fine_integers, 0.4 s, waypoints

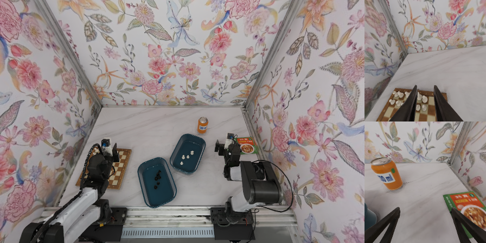R 369 -328 90, 94 -10 -34, -9 -99 3, 95. L 308 309 157, 97 10 -20, 7 -98 -16, 31. Camera -120 -60 882, 63 -1 -77, 0 -100 1
36876,-32830,8957,25043,-896,17556,9460,30761,30927,15666,-23090,650,-18719,3117

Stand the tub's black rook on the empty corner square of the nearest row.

36878,-32830,8961,25041,-896,17558,9460,24237,23368,12776,-28423,7034,-14464,3095
